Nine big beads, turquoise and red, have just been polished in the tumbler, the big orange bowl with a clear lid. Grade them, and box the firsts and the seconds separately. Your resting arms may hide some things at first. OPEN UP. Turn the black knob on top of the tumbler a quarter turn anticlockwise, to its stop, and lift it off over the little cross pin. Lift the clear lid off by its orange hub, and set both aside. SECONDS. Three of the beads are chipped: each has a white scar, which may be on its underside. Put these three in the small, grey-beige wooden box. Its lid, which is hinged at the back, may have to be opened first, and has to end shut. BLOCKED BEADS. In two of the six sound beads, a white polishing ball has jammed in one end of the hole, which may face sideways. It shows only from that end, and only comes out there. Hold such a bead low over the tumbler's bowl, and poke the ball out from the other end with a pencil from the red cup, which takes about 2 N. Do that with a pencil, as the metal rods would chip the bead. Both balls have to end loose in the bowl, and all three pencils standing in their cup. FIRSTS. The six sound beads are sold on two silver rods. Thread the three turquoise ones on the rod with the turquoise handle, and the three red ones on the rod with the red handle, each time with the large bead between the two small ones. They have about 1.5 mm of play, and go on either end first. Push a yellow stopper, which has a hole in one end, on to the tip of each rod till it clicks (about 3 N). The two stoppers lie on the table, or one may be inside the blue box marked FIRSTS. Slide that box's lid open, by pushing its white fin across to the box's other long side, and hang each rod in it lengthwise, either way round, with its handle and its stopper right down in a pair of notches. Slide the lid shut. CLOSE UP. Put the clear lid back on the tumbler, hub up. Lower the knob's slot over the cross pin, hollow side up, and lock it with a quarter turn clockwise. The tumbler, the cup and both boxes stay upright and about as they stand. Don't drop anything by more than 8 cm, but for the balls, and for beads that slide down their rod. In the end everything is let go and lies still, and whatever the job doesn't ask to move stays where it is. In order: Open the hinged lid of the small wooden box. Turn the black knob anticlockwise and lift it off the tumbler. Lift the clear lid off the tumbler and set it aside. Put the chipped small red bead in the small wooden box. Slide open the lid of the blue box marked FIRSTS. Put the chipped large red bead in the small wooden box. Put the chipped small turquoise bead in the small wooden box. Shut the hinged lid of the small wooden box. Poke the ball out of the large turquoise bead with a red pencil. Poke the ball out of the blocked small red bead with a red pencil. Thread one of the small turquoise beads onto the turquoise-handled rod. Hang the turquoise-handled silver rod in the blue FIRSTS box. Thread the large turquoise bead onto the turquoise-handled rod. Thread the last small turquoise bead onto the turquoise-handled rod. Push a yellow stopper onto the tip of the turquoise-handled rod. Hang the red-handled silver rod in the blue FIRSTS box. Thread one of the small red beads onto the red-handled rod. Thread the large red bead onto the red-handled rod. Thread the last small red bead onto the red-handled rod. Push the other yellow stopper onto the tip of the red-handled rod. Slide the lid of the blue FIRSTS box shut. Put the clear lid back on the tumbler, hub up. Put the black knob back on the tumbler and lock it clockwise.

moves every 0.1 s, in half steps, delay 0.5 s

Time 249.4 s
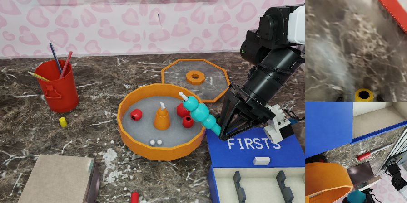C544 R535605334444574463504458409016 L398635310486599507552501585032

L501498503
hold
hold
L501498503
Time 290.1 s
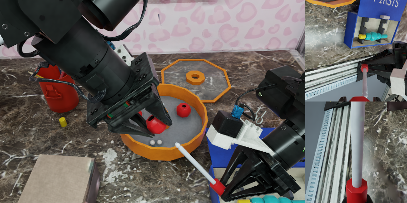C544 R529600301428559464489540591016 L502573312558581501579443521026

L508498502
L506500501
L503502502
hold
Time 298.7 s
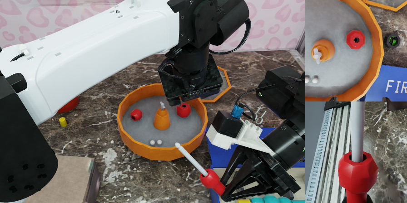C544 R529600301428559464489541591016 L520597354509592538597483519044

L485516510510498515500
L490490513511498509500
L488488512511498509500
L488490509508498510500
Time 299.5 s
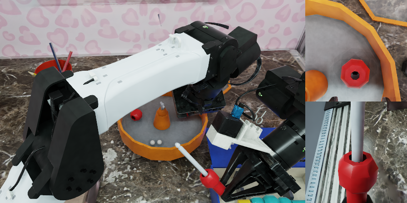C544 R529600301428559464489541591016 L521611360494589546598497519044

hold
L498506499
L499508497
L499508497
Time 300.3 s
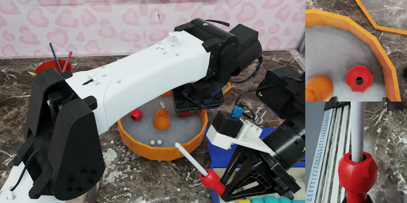C544 R529600301428559464489541591016 L520609361490586550598499520044

L498526515499500497500
L498524515
L499526518
L500520521
L497522521
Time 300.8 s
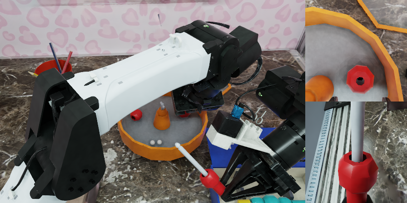C544 R529600301428559464489541591016 L520610361490586549598500520044

L496520519
L499514518
L500514516
L498518515
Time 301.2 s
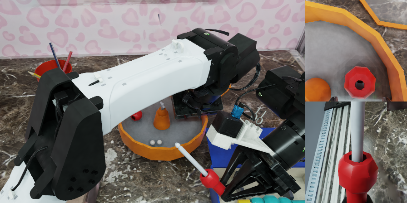C544 R529600301428559464489541591016 L520614362490587549598501518044

L498522515
L496520514
L498518511
L498516508
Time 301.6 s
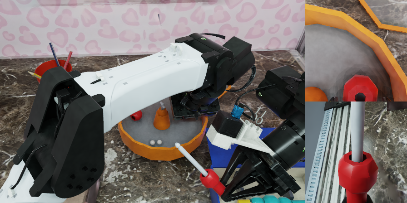C544 R529600301428559464489541591016 L519617364490586550598501519044

L499514506
L500514504
L499512506
L498512503
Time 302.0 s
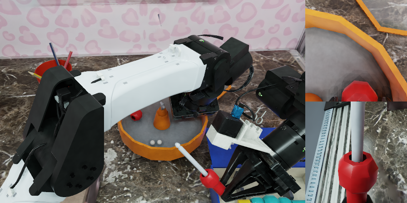C544 R529600301428559464489541591016 L519618365490586550598500519044

L499510502
L500506500
hold
hold
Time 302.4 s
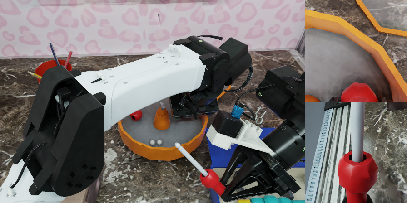C544 R529600301428559464489541591016 L519618365491586550598500519044

L504500498
hold
hold
L499500497499498502478
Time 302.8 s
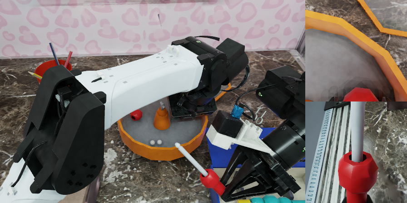C544 R529600301428559464489541591016 L519620366491587549598499519044

L496500495498498503478
L495480481497498505488
L492460465497498505489
L498434452498498503489
L506408446
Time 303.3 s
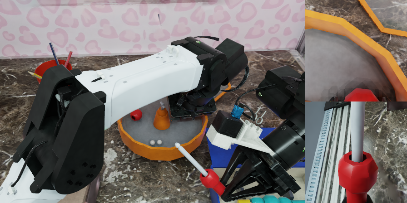C544 R529600301428559464489541591016 L518620366491587549598500519040

L497386445502496492490
L485376450504496486490
L455376446497492485490
L443364443497490482490
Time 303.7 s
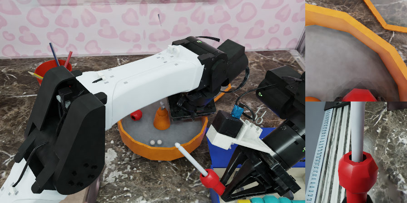C544 R529600301428559464489541591016 L518620364489588547598502519035

L441360435494488475490
L439368427491486472490
L445382412486486469490
L453392403484484465490
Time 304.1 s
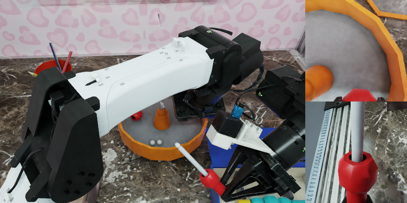C544 R529600301428559464489541591016 L520611356491589545598501518035

L458400397481484461490
L463404393480482456490
L469408391477480452490
L477410389476480446490
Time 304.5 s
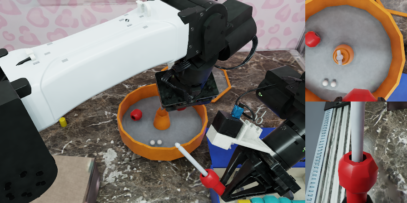C544 R529600301428559464489541591016 L513594347498591541597492522035

L484420389473480443490
L489428392473480440490
L487440407479482446490
L486446420485486454490
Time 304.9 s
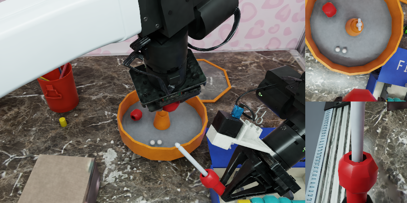C544 R529600301428559464489541591016 L507582334512594533593478531035

L493456449491490467490
L500464472497494477490
L507472488499496486490
L502478492502498489490
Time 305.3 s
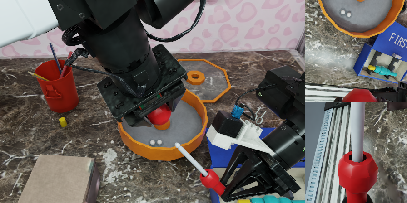C544 R529600301428559464489541591016 L502573318531592522582462543035

L501478491502498492490
L500480493502498492490
L498480492502498492490
L497482494503500495490
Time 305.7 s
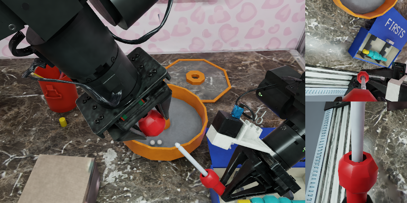C544 R529600301428559464489541591016 L501570311542589519574455549035

L498488496
L498496499
hold
hold
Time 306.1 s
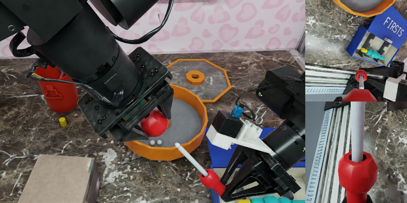C544 R529600301428559464489541591016 L501569310543588519573453550035

L495506516
L490514529
L493520531
L497526528
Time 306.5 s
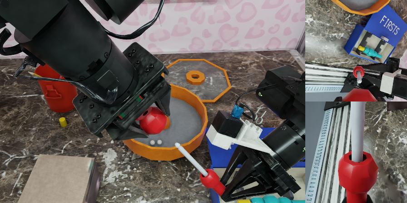C544 R529600301428559464489541591016 L501567310545587520572451550035

L508528514
L517526503
L519524499
L520522498
L521522496
L520522498
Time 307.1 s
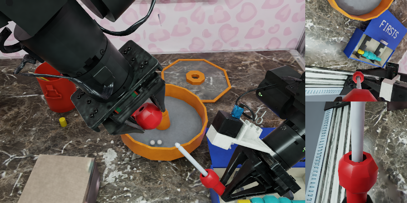C544 R529600301428559464489541591016 L500568313545587521571451550035

L513520501
L511520504
L511522504
L511520504
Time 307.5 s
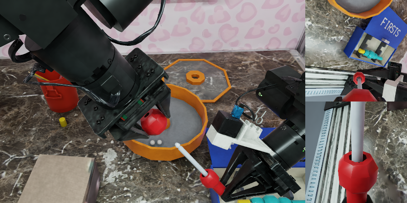C544 R529600301428559464489541591016 L502571311546587519572451549035

L512522503
L511522504502496504490
L510524506501496505490
L507520509501496505490
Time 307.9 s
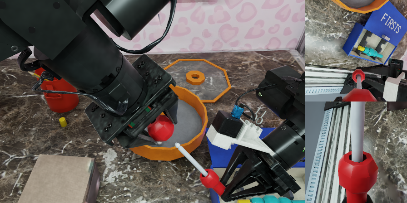C544 R529600301428559464489541591016 L504572310547586519572450549035

L504514509502496504490
L503514511
L501516510
L502514508
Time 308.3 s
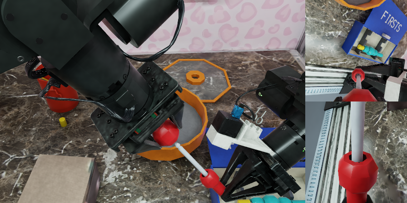C544 R529600301428559464489541591016 L506573309547586519572450549035

L501512505
L501506503
hold
hold
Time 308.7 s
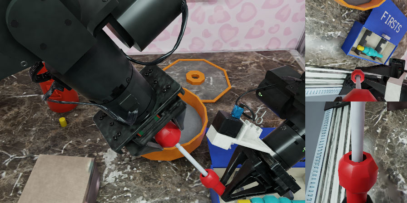C544 R529600301428559464489541591016 L506574309547586520571450549035

hold
L502500497
L504500498
L505502496
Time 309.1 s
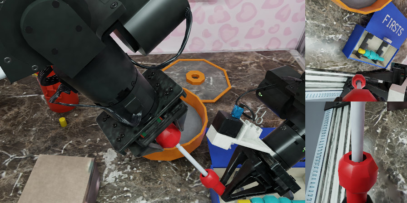C544 R529600301428559464489541591016 L506575310545587521572451550035

L506504497
L508508498
L508508498
L510510499
L511510502498498499490
L513512501
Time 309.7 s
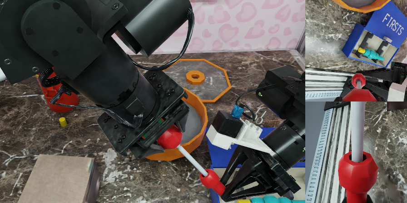C544 R529600301428559464489541591016 L507575310545587521572451549035

L514512499
L514512496
L514512496
L515512497
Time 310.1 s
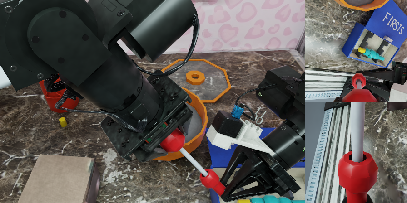C544 R529600301428559464489541591016 L508577309545587521572451549035

L515512497
L514512496
L512514495
L512514495
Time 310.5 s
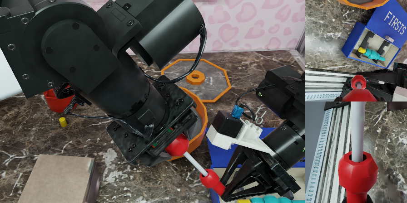C544 R529600301428559464489540591016 L509579309545587520572451550035

L509510496
L505504499
hold
hold
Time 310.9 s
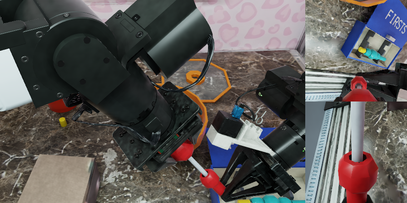C544 R529600301428559464488540591016 L511581308545587520572451550035

hold
L498504496498502503514
L496506495497502505512
L483488490497502505508
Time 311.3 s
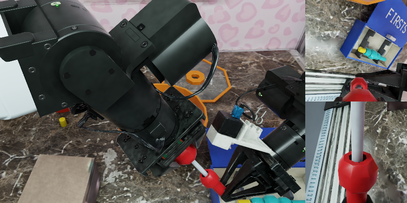C544 R529600301428559464488540591016 L512582307545587521571451550035

L470468485497502505500
L465454484499506506500
L465442489502510504500
L462448501505524507500
L460462509506536513500
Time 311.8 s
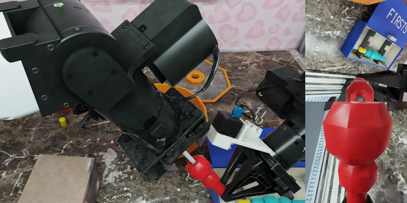C544 R529600301428559464489540591016 L512583307544587520572452550046

L456478539510552522487
L458498559511566532487
L459520578513576540493
L458532584514580543500
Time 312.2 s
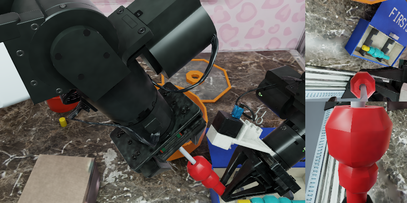C544 R529600301428559464489540591016 L510579306542589519574454549046

L457540586515582541500
L456542590516582540500
L459552594516580540500
L459562601520578542500
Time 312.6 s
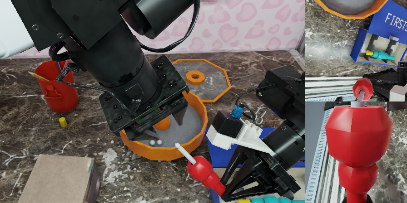C544 R529600301428559464489540591016 L505575316537591517586459530033

L459572601520576542500
L461578602521572540500
L465580600518566536500
L468580597519560532500
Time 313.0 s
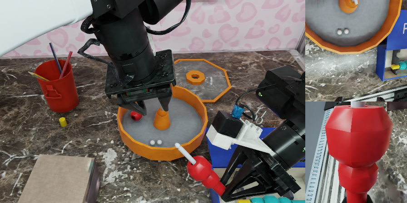C544 R529600301428559464489540591016 L500583332524596513597476496033

L473566577513546526500
L477554559508532518500
L483532534505520512500
L489514519503512506500
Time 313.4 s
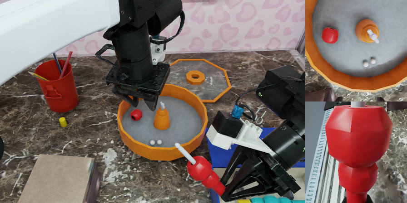C544 R529600301428559464489540591016 L494599349508599513591499459033

L490504508500506504500
L491502504
L489502503
L491502504
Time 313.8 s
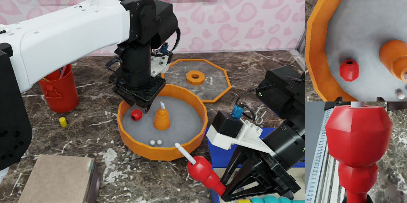C544 R529600301428559464489540591016 L492608358501599516582509444033

L494498503
L495496501
L496496500
hold
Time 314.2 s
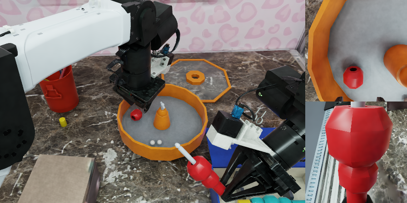C544 R529600301428559464489540591016 L491609359500598518580511442033

hold
hold
hold
hold
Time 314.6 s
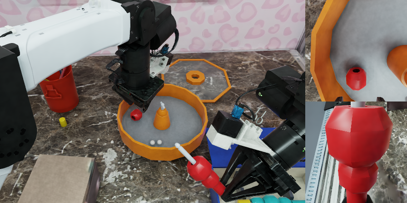C544 R529600301428559464489540591016 L491609360499598517580511441033

L501516505501498498500
L499530509
L499530509
L497538505500496500500
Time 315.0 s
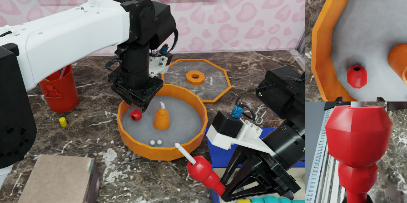C544 R529600301428559464489540591016 L490609360499599517580511441033

L499536506
L500538504
L500530504
L500528507
L500528504
L500530504
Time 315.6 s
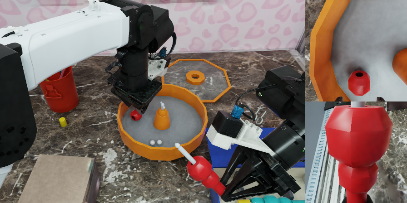C544 R529600301428559464489540591016 L490613361499599517580511442033

L498532503
L499530502
L500524500
L498518499
